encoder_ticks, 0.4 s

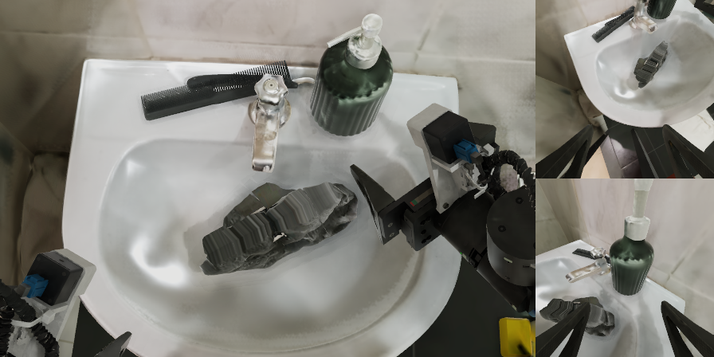R joints 42 100 19 58 19 5, 318 -93 73, 87 35 -36, 39 -92 4, 91. L joints 0 51 23 -31 26 34, 217 238 85, 48 -43 -76, -66 -75 1, 87. Camera 148 77 663, 27 -6 -96, -21 -98 0
2531,3182,2269,2709,2264,2108,91,2053,2624,2313,1699,2342,2440,87

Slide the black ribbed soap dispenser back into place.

2502,3288,2234,2938,2245,2091,92,2053,2624,2313,1699,2342,2440,88
